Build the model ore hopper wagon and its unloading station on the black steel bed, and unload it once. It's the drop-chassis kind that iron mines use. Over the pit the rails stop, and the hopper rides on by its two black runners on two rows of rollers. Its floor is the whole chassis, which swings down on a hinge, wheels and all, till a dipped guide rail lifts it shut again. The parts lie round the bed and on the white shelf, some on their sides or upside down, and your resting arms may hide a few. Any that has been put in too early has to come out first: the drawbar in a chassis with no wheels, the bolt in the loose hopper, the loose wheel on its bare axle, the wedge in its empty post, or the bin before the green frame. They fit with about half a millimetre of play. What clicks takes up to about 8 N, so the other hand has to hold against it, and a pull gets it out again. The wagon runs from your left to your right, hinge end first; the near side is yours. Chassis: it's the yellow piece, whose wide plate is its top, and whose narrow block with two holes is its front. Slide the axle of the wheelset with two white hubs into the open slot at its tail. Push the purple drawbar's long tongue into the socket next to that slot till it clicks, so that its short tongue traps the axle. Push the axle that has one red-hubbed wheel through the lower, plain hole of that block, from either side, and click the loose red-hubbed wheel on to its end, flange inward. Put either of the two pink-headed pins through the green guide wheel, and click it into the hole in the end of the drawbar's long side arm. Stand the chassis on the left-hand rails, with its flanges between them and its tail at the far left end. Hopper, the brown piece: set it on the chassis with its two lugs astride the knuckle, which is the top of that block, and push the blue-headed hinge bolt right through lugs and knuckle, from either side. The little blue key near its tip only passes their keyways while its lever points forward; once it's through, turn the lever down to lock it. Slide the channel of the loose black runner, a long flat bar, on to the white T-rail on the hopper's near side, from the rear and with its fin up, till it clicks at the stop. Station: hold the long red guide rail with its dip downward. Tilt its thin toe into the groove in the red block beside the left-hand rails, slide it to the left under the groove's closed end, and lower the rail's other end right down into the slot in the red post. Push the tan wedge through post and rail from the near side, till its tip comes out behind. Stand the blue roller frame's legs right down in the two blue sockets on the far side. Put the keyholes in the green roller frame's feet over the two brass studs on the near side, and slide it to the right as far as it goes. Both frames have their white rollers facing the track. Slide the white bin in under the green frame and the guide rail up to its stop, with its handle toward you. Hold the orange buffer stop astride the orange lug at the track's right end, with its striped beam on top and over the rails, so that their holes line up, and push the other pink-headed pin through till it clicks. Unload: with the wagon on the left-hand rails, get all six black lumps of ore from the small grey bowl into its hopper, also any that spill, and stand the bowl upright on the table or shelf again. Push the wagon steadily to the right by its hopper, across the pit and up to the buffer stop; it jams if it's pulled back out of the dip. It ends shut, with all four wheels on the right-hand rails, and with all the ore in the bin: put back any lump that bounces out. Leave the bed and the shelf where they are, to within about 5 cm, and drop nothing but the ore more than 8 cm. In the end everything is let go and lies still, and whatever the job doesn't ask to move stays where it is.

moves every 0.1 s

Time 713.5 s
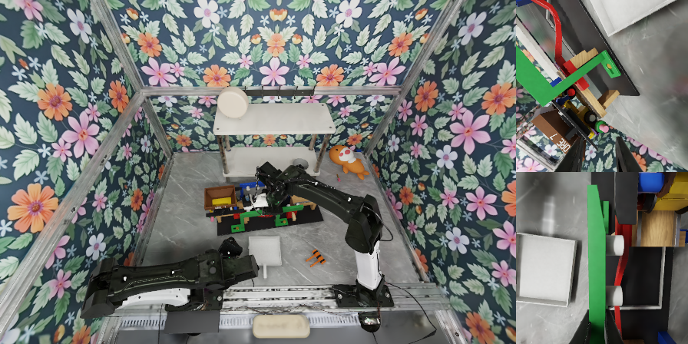C551 R512691351469595499485496599011 L481692321499564577451567444031

R498506502
R498506502
R499506501
R499504501
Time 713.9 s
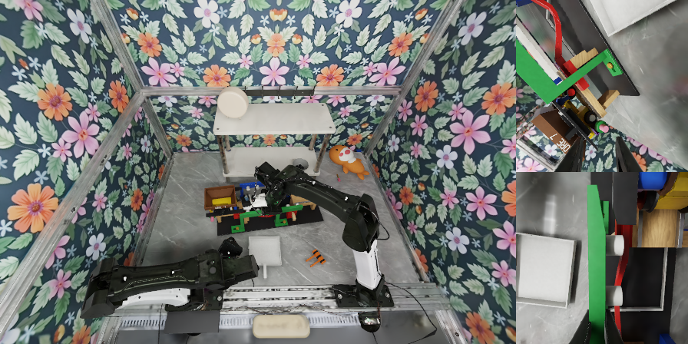C551 R512692352470595497485498599011 L481692321499564577451567444031

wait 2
R501501499
R501501499
R502501499
R503501499498501499490
R504501500
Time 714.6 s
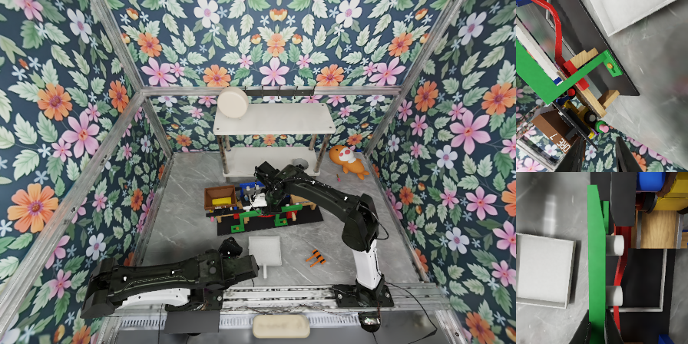C551 R512692352470595497485498599011 L481692321499564577451567444031

R505502500497501498490
R506502500497501498490
R506502499497501498490
R507502499498501497490
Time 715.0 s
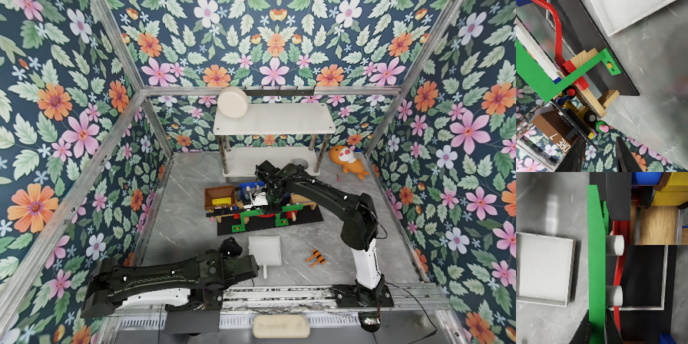C551 R513692353470595496486500599011 L481692321499564577451567444031

R507502499498500497490
R508503499499500496490
R509503499499500496490
R510504499499500496490
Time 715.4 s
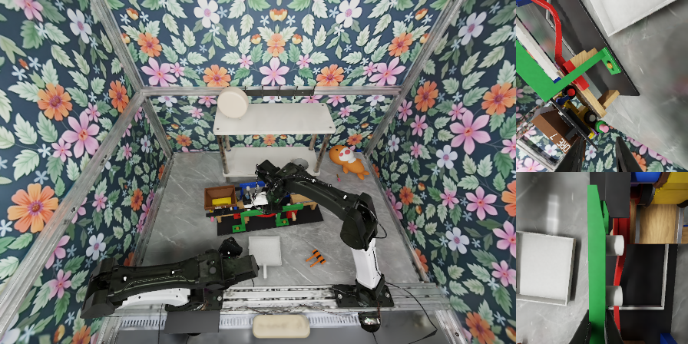C551 R513692353470595495485501599011 L481692321499564577451567444031

R511504499499500495490
R512504499500501495490
R512504499500502495490
R511505497500503495490
R512505496500503495490
R513505497500503494490
R516505498500503494490
R516505499500502494490
R516505499500501494490
R518505499500501494490
R519505500500502494490
R520505500500502494490
R522505501500502494490
R521505500500502494490
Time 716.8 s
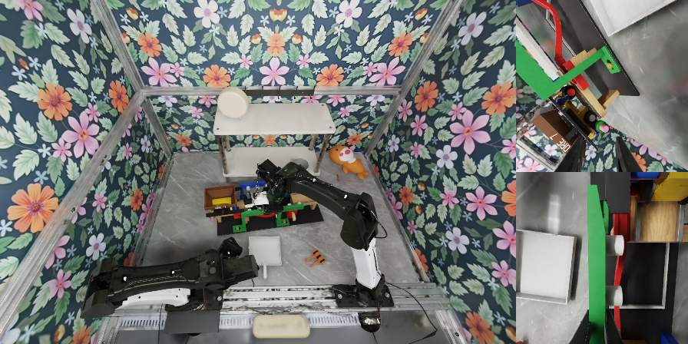C551 R514692353470595494485501599011 L481692321499564577451567444031

R521505500500502494490
R518505499501502494490
R517505499501502494490
R517505499501502494490
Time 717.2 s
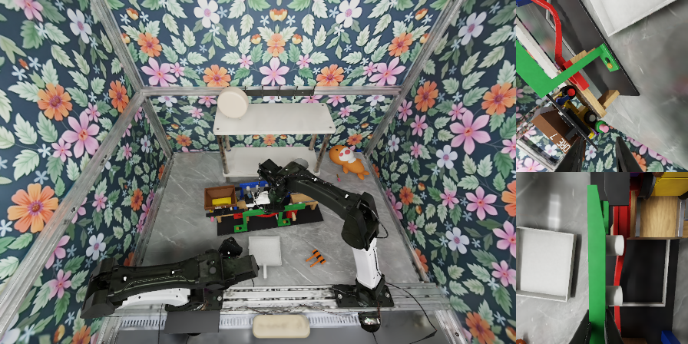C551 R515692353470595494485502599011 L481692321499564577451567444031

R517505498500502494490
R515505500501502495490
R513505499500501495490
R512504500500501495490
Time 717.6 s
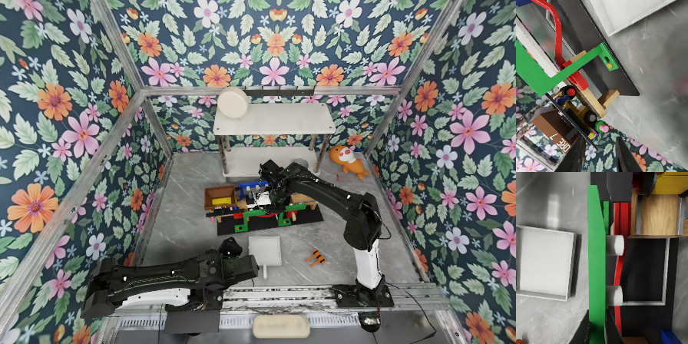C551 R516692353470595495485501599011 L481692321499564577451567444031

R512504500499501495490
R512504500499501495490
R512504500499501495490
R512504500499501495490
R511504500499501495490
R511504500499501495490
R511504500499501495490
R511504500499501495490
R511504500499501495490
R508503499499501496490
R505503498500500497490
R503502498
R502501498500500499490
R502501498500500499523
R502501498499500498523
R510496493496499496518
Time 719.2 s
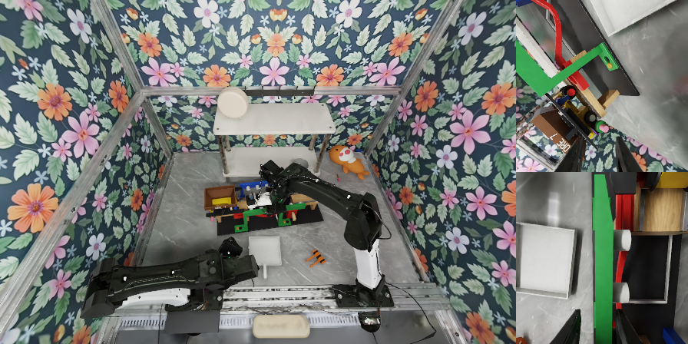C551 R517693353471596494485501599032 L481692321499564577451567444031

R515491489494499495500
R516491488494500494500
R511479497498501498500
R505467506502502502500
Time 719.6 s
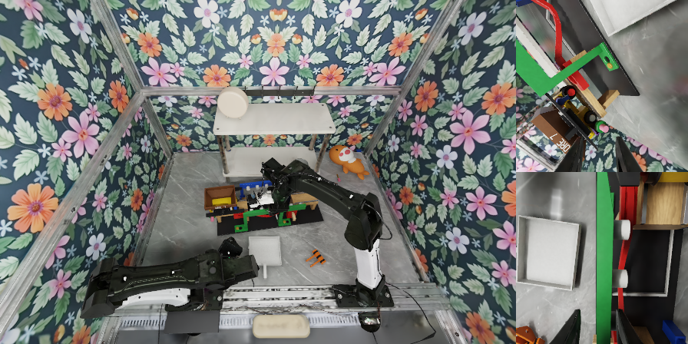C551 R520690353475596493485503599032 L481692321499564577451567444031

R503471505502501503500
R492477503502500506500
R483484497502497507500
R479484496502497509500
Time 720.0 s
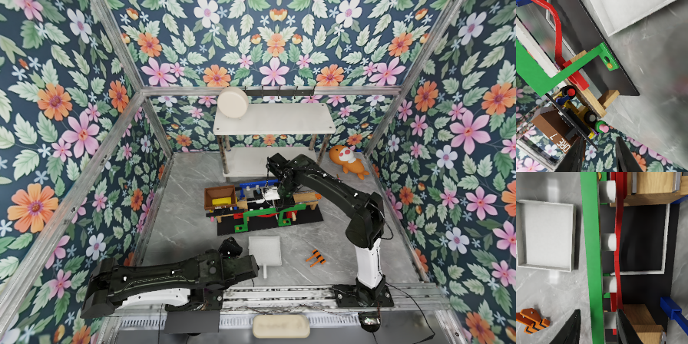C551 R526687355479598494489504599032 L481692321499564577451567444031

R477484498502497510500
R476483498503497510500
R477485498502497510500
R482489497501497508500
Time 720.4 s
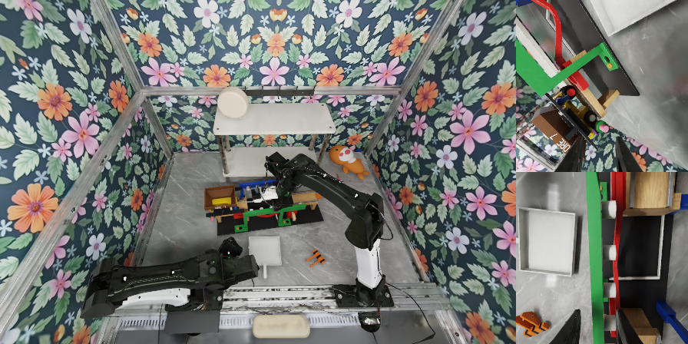C551 R523685354475597495487502599032 L481692321499564577451567444031

R489493498500499506500
R494496501500500503500
R497497502
R499498501
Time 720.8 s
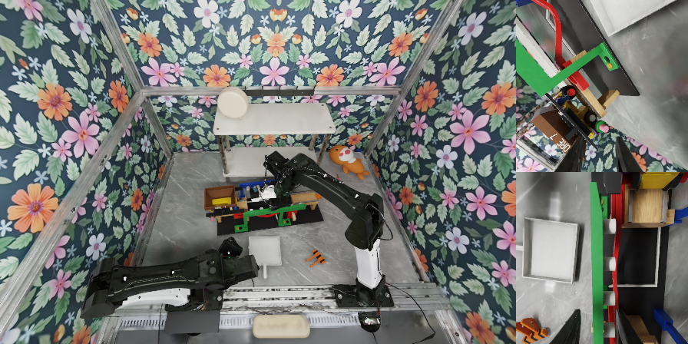C551 R520683354471596495486501599032 L481692321499564577451567444031

hold
R502502500
R502502500
R502502500
R502502500
R502502500
R502502500
R501502500
R502502500
R515498495500498499500 L506501498500496494500
R529494491499496499500 L511502496499492489500
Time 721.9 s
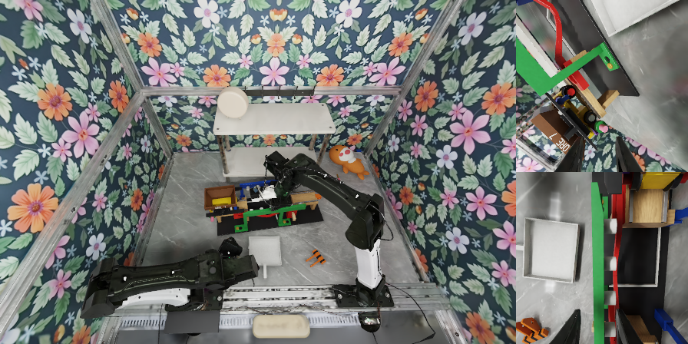C551 R522683353472596494486502599032 L482692321499564577453568443031

R528493491499495499500 L511502497499492489500
R533488492499496500500 L512500497499491487500
R536490489498496500500 L512499497499490485500
R542492485496495499500 L515498496499489483500
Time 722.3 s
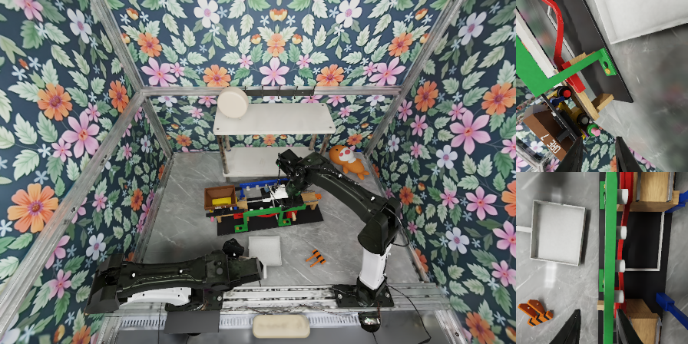C551 R532679352472596495484501599032 L484694320498565576464570439031

R531494488497496499500 L512498497499492487500
R531493488497496499500 L512499497499491486500
R534494487497496499500 L513499496498490485500
R540494485496496499500 L515500496498490484500
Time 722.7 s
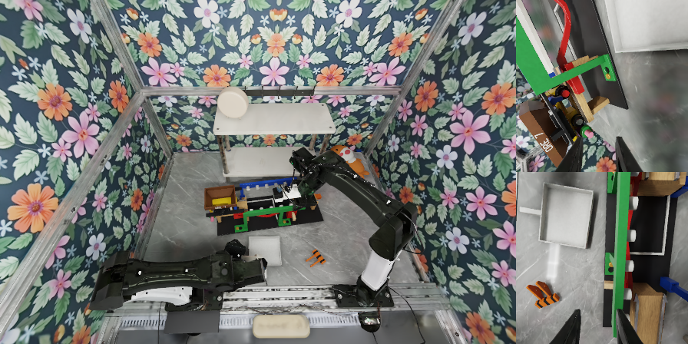C551 R542676350472596494483501599032 L487694319498565576477573436031

R544491492498498501500 L517501495498488483500
R544490497500500503500 L517503494497487482500
R536493498500500503500 L516503494497488483500
R534499505501503504500 L515503494497488482500
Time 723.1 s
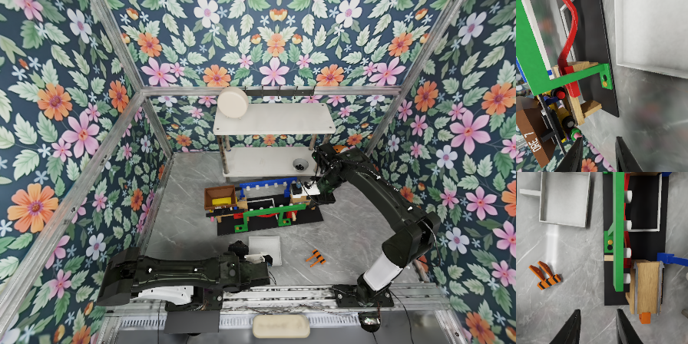C551 R556671351469595498487498599032 L490695318498566575494575434031

R533504511502506504500 L514503493497488483500
R533507516502509504500 L515503493497488483500
R531512522503512505500 L516504492497487482500
R527515526504514506500 L516504492497486481500
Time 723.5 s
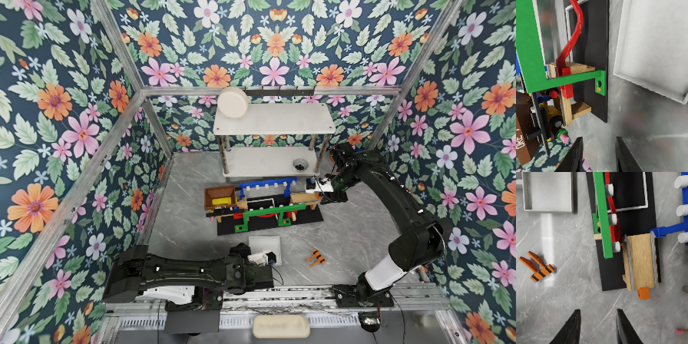C551 R568673356467594504501496600032 L494696317499567574512574433031

R519515522503511505500 L514504493498488484500
R517516526503513506500 L514504493498487483500
R516518529504515507500 L515505492497486482500
R513517524502513506500 L513504493497488485500
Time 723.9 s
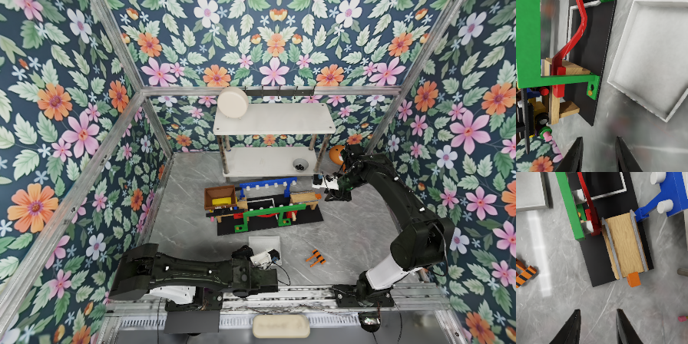C551 R575678363464593512515493599032 L498698315500568574530570435031

R516518527503516506500 L513505492497487484500
R516518531503517506500 L514506491497486483500
R513518526502514506500 L512506492498488486500
R516520529502516506500 L512507491498487485500
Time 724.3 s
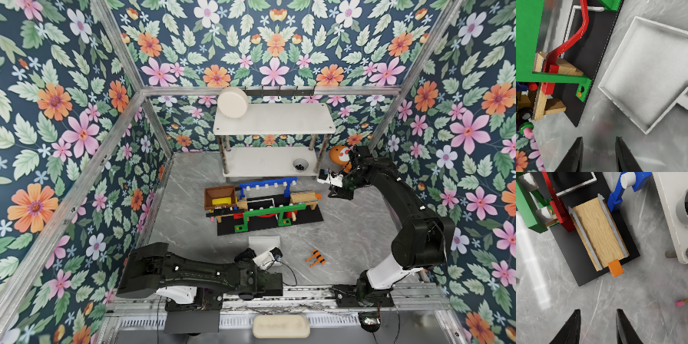C551 R581682370463591521531490595032 L501699314501568573547564439031

R516524532502518507500 L512507490498485484500
R514524527500515506500 L511506492498488487500
R517526530501517506500 L511507491497487486500
R518525533502518507500 L510508491497485484500
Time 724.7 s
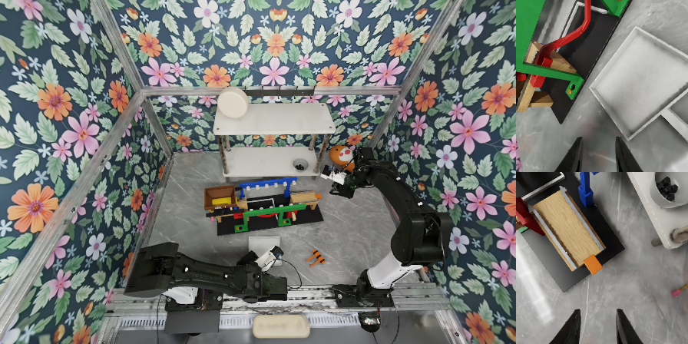C551 R586687377464589529546490588032 L505701312501569573562557446031

R515522528501515506500 L509507491498488487500
R517524531501517506500 L509508490498487486500
R518526533502518507500 L510509490498486485500
R516523527502515506500 L508507491498488488500
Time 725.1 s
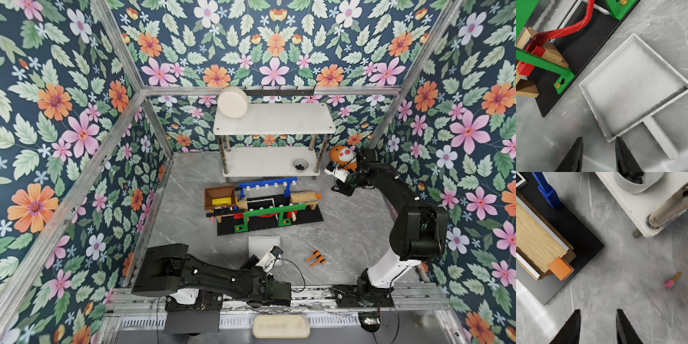C551 R591692385465586537561491579032 L507703310501569572575547454031

R519526529502517506500 L509509490498487487500
R521525533503519506500 L509510489498485486500
R517522528503515505500 L507509491498488489500
R521525530503517505500 L506510490498486488500
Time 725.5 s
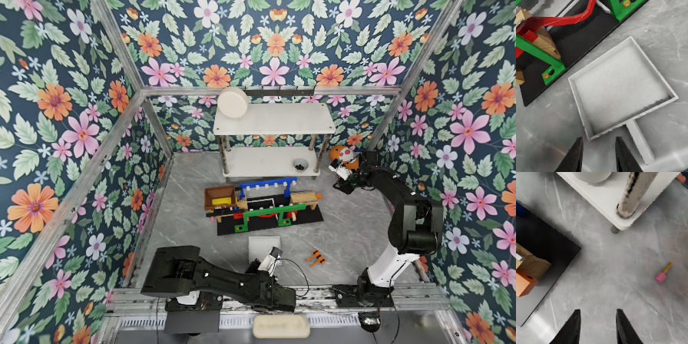C551 R596697392467584544573493568032 L510706308501569572585537463031

R524526532503519505500 L506510489498485486500
R521523529503517504500 L505509490498488489500
R524526530502519504500 L505511489498487488500
R526526532503520504500 L505512489499485487500
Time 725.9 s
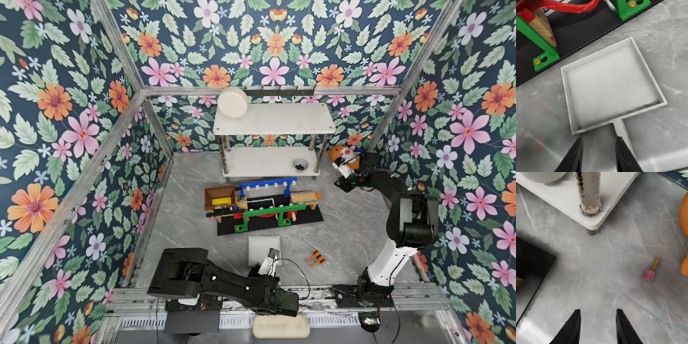C551 R601702399471582550583496555032 L513708306501570572593525474031

R523522528503517503500 L504511490499488490500
R524523529503518503500 L503511490499488490500
R524519529504517503500 L502510491499488490500
R523518530505517502500 L502510490499488491500
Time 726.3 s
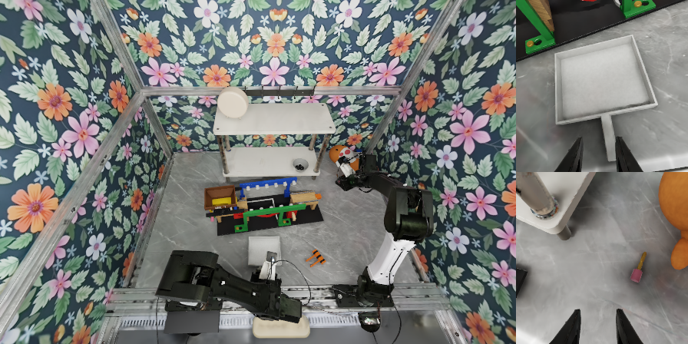C551 R606709405475581554591500542032 L515711303501569572598513485031

R520514526504514501500 L500509492499491494500
R519509524505513501500 L499508493499492495500
R518506523505511500500 L498507494499493496500
R518506523505511500500 L498507494499494497500
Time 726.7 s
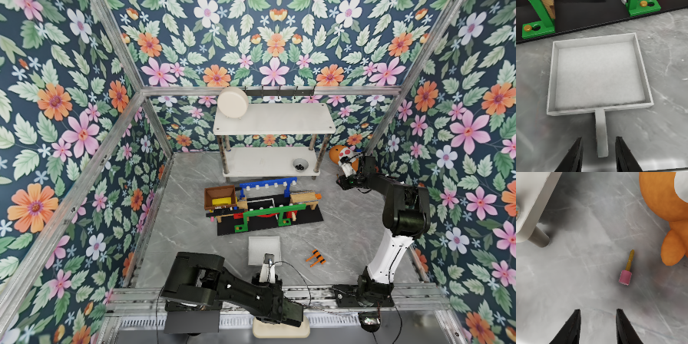C551 R609712408479580557595502532032 L516713302501569572600505493031

R517507521504510500500 L498507494499495498500
R516507519503509500500 L498506494499495499500
R515507518503508500500 L498506495499496499500
R515507518503508499500 L497506495499496500500
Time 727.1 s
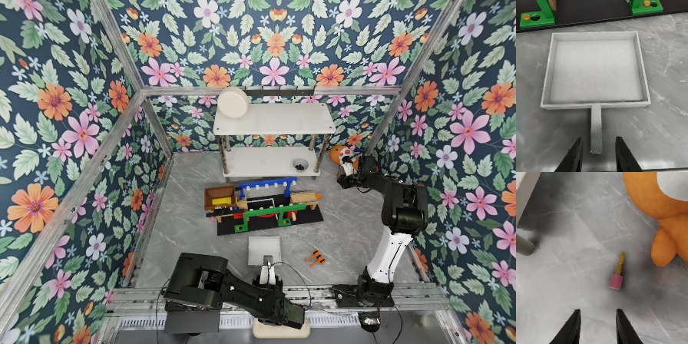C551 R611714411482580558597503526032 L517713301502570572600499498031

R515507517503508499500 L496506495499496500500
R513506515503507499500 L495506496500497501500
R512504514504505499500 L495505496
R511502513504504499500 L495504497500499503500
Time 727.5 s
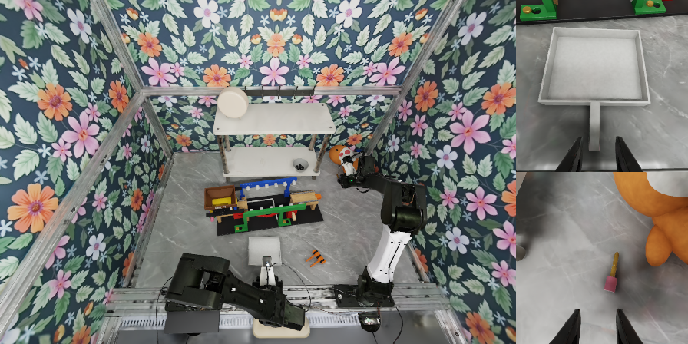C551 R612715412484580558597504522032 L517714300502570572600496502031

R510502512504503498500 L495503498500500504500
R509503511503503498500 L495503498500500505500
R508503511503502498500 L495503498500501505500
R507503509502502499500 L494502498500501505500
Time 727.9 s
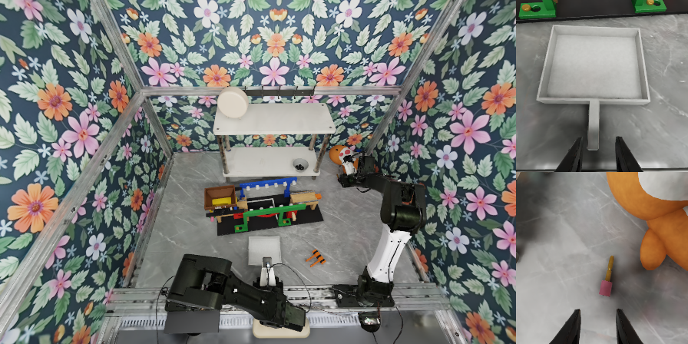C551 R614716414485579560598503521032 L517715300501570572600496502031

R505501507 L494501499500500504500
R503499504 L494500500500500503500
R501498502 L496500501
L498500501
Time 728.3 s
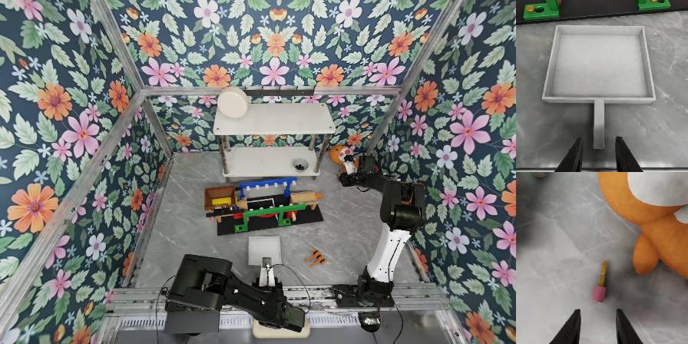C551 R615716415486578561598502519032 L516715300500570572600499502031

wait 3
L501502502
L502504504499500499500
L502505505
L502506506
L501507507
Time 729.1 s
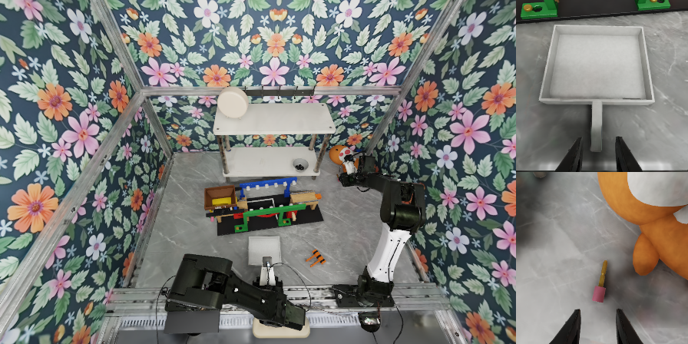C551 R615716415486578561598502519032 L517715301500570571600498502031

L500507507499501500500
L499507506
L499507506
L499508506499501499500
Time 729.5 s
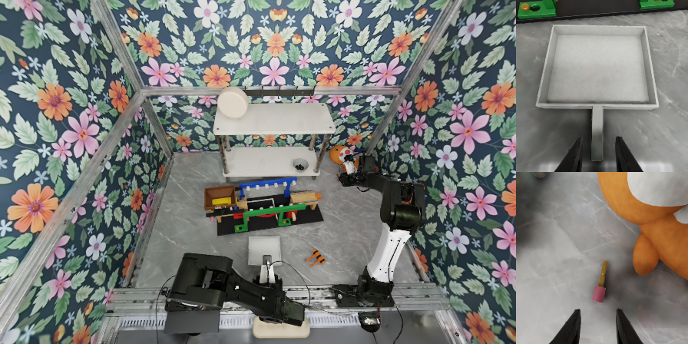C551 R615716415486578561598502519032 L516717302500571571600499502031

L500508506
L500507506
L501506506
L500507506
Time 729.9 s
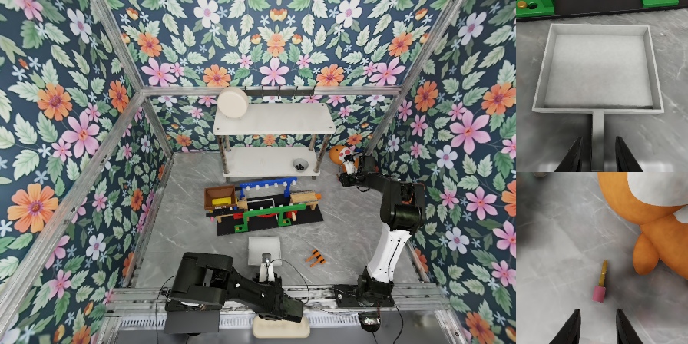C551 R615716415486578561598502519032 L516718304500571570600499502031

L500507506
L501507506
L501507506
L501507507
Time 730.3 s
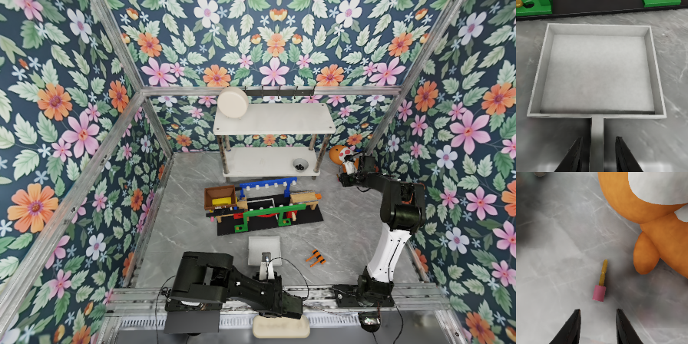C551 R615716415486578561598502519032 L516719305500571570600498502031

L500508507
L499508507
L498509506500501501500
L498507505
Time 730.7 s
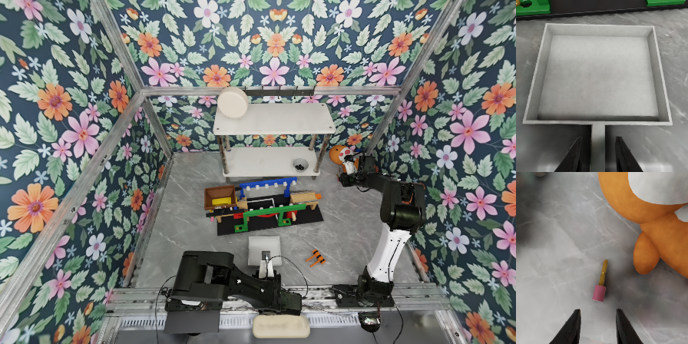C551 R615716415486578561598502519032 L516721307500572570600498502031

L499506503
L499505502
L499505502
L499504502
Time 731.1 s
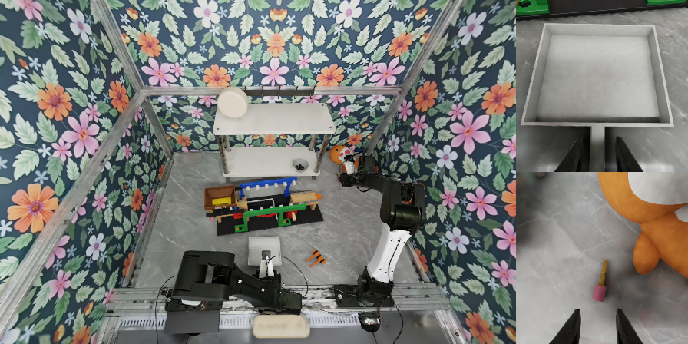C551 R615716415486578561598502519032 L516721307500572570600499502031

L499504502
L499503502
L500502501
hold
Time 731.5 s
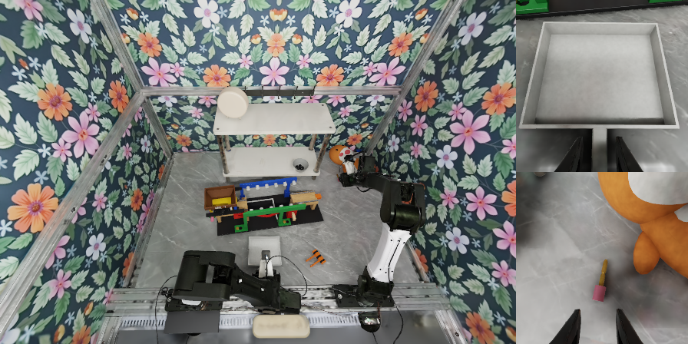C551 R615716415486578561598502519032 L516722307500572570600499501031

hold
hold
hold
hold
L499500500500500500469
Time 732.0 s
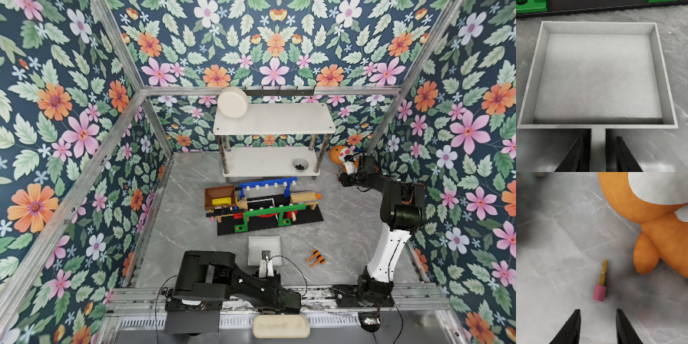C551 R615716415486578561598502519032 L516722307500572570600499501022

L499500501500500500469
L499500500500500500488
L500500500500500500489
L500500500500500500489
hold
L494490506501496504490
L489479512503491509490
L495480514503490507490
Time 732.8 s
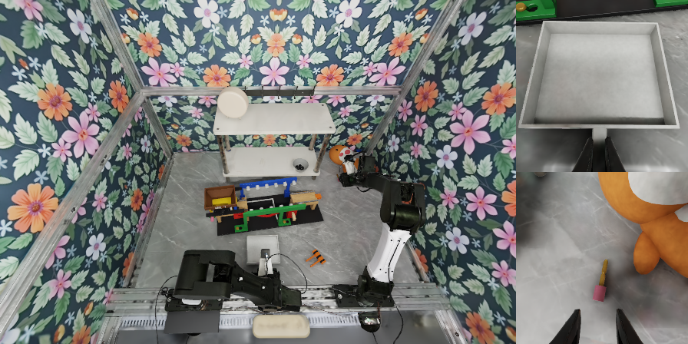C551 R615716415486578561598502519032 L514720309494571570600503505012

L505484511503491502490
L509491508502494499490
L510494506502495498490
L511493506502496497490
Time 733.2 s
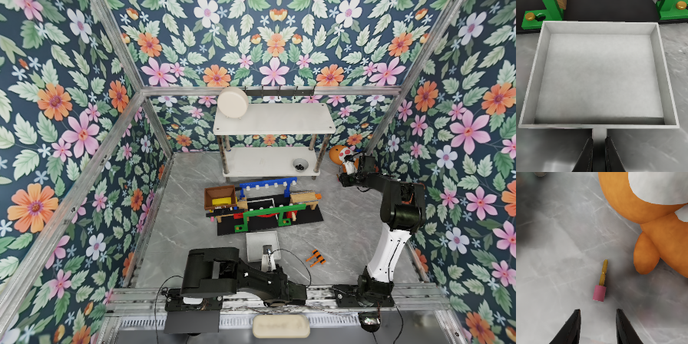C551 R615716415486578561598502519032 L516719311489571570599504511012

L513493506502496496490
L513493505502496496490
L514494506502496496490
L512494504502497496490
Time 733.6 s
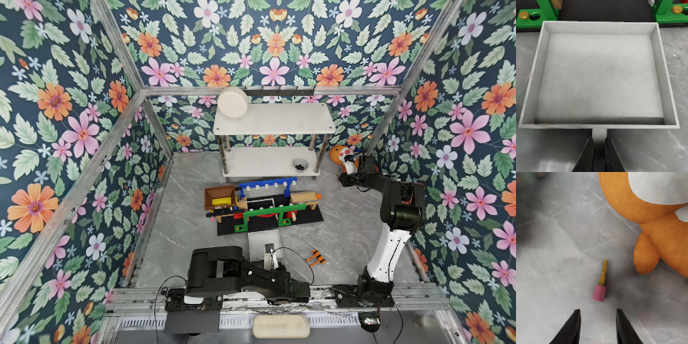C551 R615716415486578561598502519032 L518719313489571569599503513012

L509493503502497497490
L507493502502498497490
L507493502502498497490
L506493502502498497490
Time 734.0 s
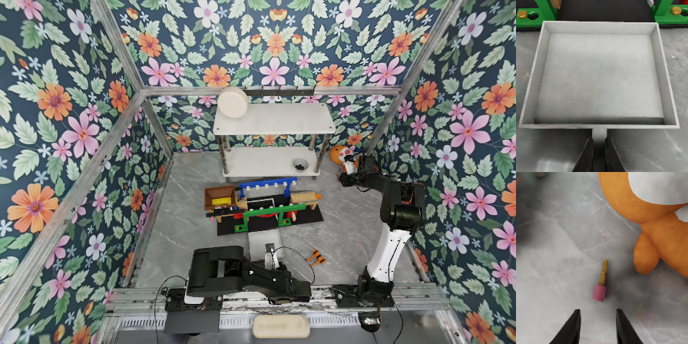C551 R615716415486578561598502519032 L519719313489571569599502514012

L506493502502498497490
L505494502502499498490
L502495502
L500497502
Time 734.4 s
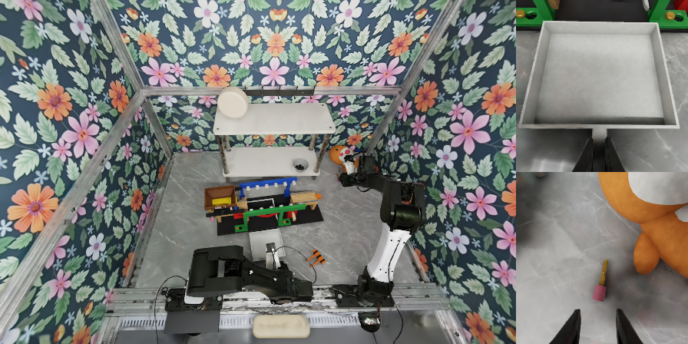C551 R615716415486578561598502519032 L520718313490571569599499515012

L500497502
L500498502
L501498502
L500499502
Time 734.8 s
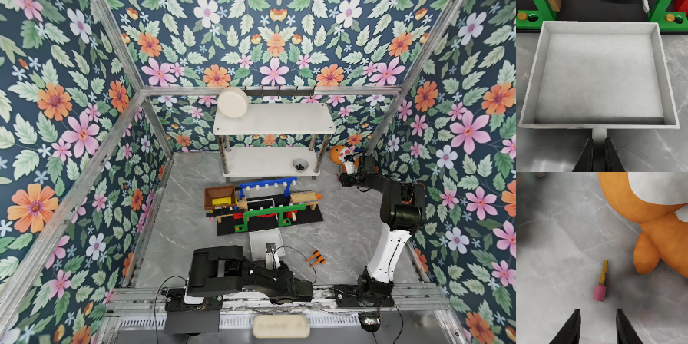C551 R615716415486578561598502519032 L520718313489571570599500515012

hold
hold
hold
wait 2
L504501504499501499490
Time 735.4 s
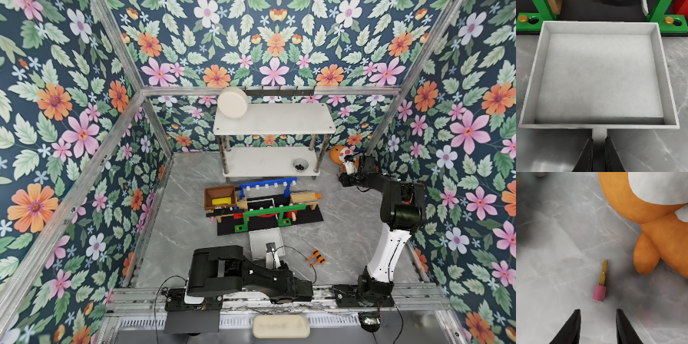C551 R615716415486578561598502519032 L520718314489570571599499516012

L507502508499502497490
L506502511499503497490
L504501511498503498490
L499501511498503499490
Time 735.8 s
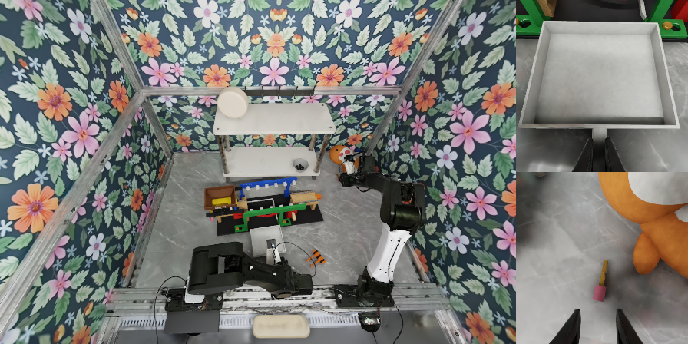C551 R615716415486578561598502519032 L521718318490571570599498516012

L497499511
L496499508498502499490
L498499506498501498490
L500500505498501497490
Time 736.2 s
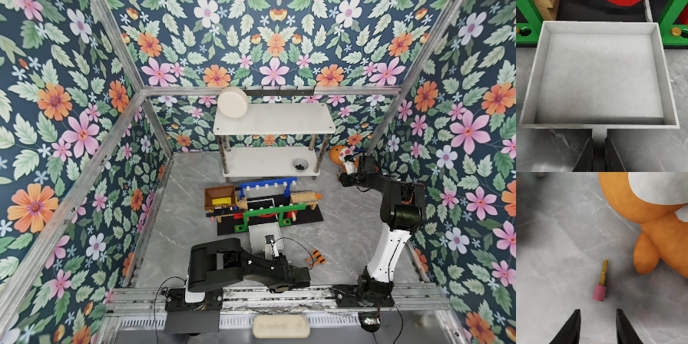C551 R615716415486578561598502519032 L519719321489571570599500516012

L500501504497502497490
L499502504497502498490
L499501503497502498490
L501500503497501497490
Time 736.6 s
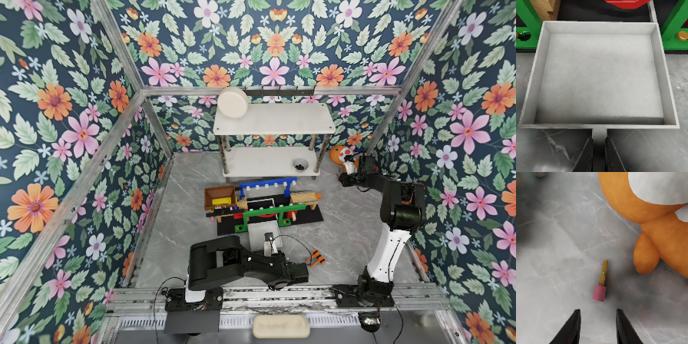C551 R615716415486578561598502519032 L518720324488571570599501516012

L501500502497501497490
L501500502497502497490
L501500501497502497490
L500500501497502497490
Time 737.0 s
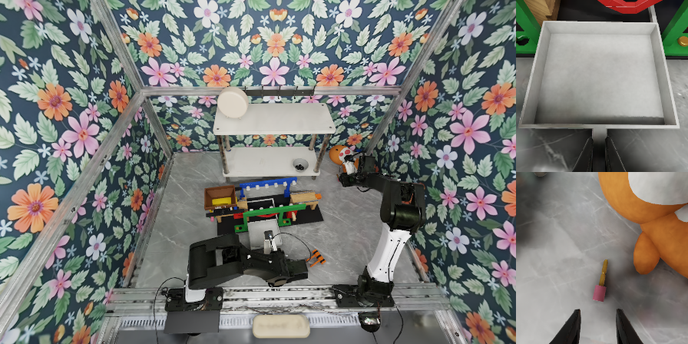C551 R615716415486578561598502519032 L518720326488571570599501517012

L501500501497502497490
L501500500497502497490
L501500498497502497490
L501500498497502497490
